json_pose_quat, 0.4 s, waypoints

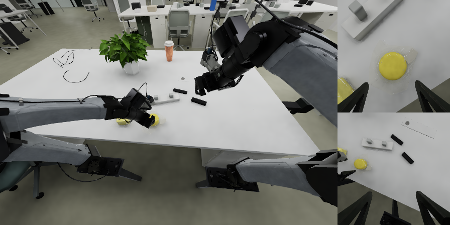R 282 -173 284, 44 20 -88, 41 -91 0, 91. L 251 114 84, 43 -23 -87, -49 -87 -1, 92. Camera -69 -55 577, 60 8 -80, 9 -100 -3
{"right": {"position": [0.282, -0.173, 0.284], "rotation": [0.051, -0.947, -0.203, -0.243], "gripper": 0.091}, "left": {"position": [0.251, 0.114, 0.084], "rotation": [0.059, 0.936, -0.246, 0.246], "gripper": 0.092}}

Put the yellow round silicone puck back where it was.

{"right": {"position": [0.280, -0.174, 0.283], "rotation": [0.050, -0.947, -0.205, -0.242], "gripper": 0.092}, "left": {"position": [0.279, 0.095, 0.025], "rotation": [0.063, 0.934, -0.253, 0.246]}}
